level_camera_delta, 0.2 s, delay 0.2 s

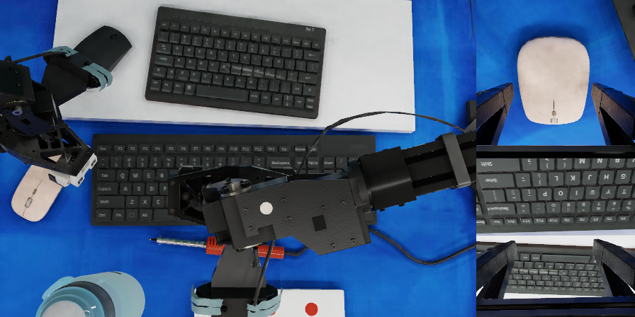R 27 629 93, 1 96 27, -100 1 1, 62. L -242 729 134, -11 97 -23, 88 -1 -47, 61. Camera 764, 5 98 20, 100 -5 0

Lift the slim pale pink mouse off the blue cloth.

R500500500500500500500 L500517500500501500500
